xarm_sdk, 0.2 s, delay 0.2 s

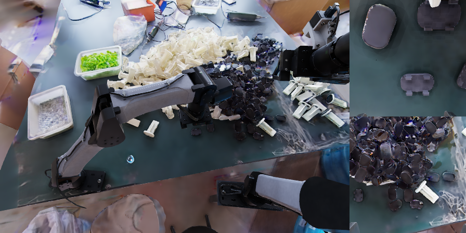R 274 -360 305, 44 -1 -90, -3 -100 0, 92. L 230 -112 71, 2 1 -100, 24 -97 0, 66. Camera -42 -83 622, 48 8 -87, 9 -100 -4
right.set_servo_cartesian([274.2, -360.2, 305.5, -179.9, -26.4, -2.0])
right.set_gripper_position(850)
left.set_servo_cartesian([229.9, -111.8, 70.8, -179.8, -1.0, 13.7])
left.set_gripper_position(608)

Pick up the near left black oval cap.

left.set_servo_cartesian([224.5, -121.7, 50.3, -179.2, 0.1, 15.2])
